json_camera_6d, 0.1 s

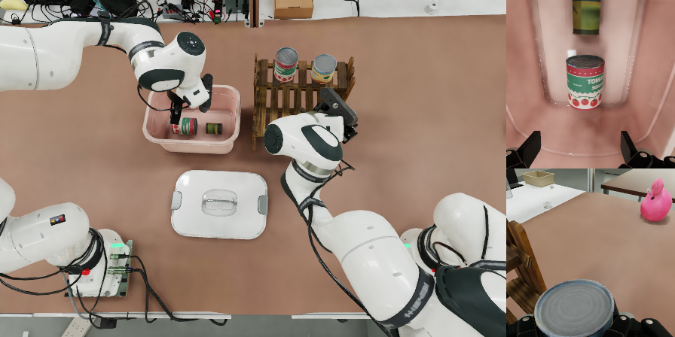R 288 -153 930, 69 -24 68, 57 77 -31, 66. L -269 -198 1037, -34 29 89, -2 95 -32, 88. Camera 1063, -1 -33 -94
{"right": {"position": [0.288, -0.153, 0.930], "rotation": [0.446, -0.596, -0.668, 0.567, 0.765, -0.305], "gripper": 0.066}, "left": {"position": [-0.269, -0.198, 1.037], "rotation": [0.939, 0.130, 0.320, -0.021, 0.947, -0.321], "gripper": 0.088}}

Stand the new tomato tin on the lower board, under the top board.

{"right": {"position": [0.253, -0.176, 0.944], "rotation": [0.217, -0.580, -0.785, 0.780, 0.587, -0.218], "gripper": 0.026}, "left": {"position": [-0.269, -0.200, 1.037], "rotation": [0.930, 0.190, 0.315, -0.081, 0.941, -0.328], "gripper": 0.088}}
